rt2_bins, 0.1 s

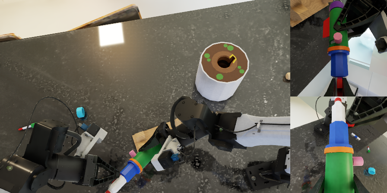R 127 34 158, -15 92 -35, 82 32 48, 40. L 93 122 205, -26 -79 -56, -20 -52 83, 13. Camera 5 8 844, 39 -2 -92, -24 -97 -8

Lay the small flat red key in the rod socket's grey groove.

0 129 128 128 127 129 128 255 128 128 128 128 129 128 174
